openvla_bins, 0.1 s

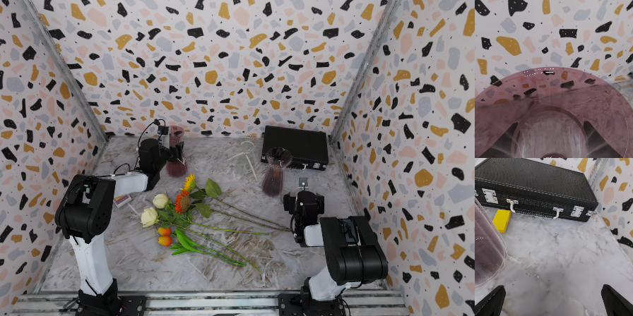R 255 144 944, 23 -38 90, 97 -1 -25, 98. L -261 -63 999, 19 -57 80, 98 17 -12, 69. Camera 888, 2 -65 -76

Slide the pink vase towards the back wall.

128 128 128 128 128 128 254 136 119 131 136 131 128 74
